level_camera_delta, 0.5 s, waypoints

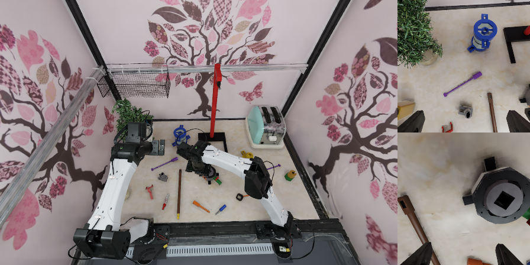R -8 790 392, 1 99 12, 96 2 -27, 68. L -220 614 440, 5 76 64, 100 0 -8, 87. Camera 894, -1 76 65, 100 1 0

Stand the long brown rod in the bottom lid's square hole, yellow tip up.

R405532420500470498462 L495497499500499501501
